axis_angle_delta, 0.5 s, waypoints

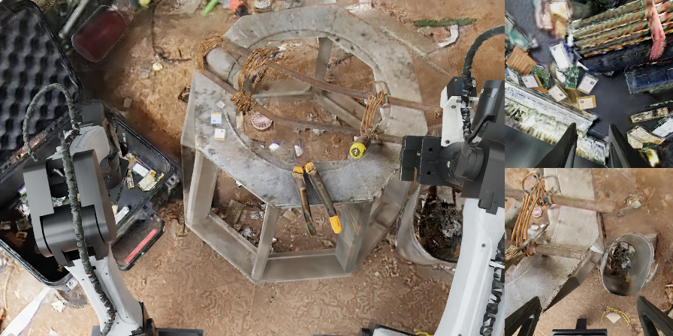R 276 -256 410, 48 0 -88, -2 -100 -1, 93. L 314 330 72, -11 15 -98, 98 -12 -13, 32. Camera -45 7 1096, 39 2 -92, 4 -100 0

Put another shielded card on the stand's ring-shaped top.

right position: 0.0 0.0 0.0
left position: -1.3 0.8 -4.2; rotation: -0.16 0.82 0.55 0.9; gripper: 3.3
